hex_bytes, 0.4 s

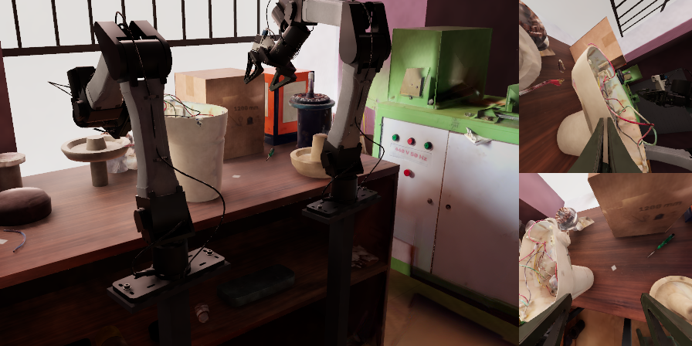R 2 216 1422, -55 79 27, 74 31 60, 92. L -293 268 1264, 46 18 87, 50 -86 -9, 7. Camera 488, 0 32 95, 100 0 0

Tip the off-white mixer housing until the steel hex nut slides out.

7FA7DE9D3AA88C2A2300087A7D58437507756C0EAB
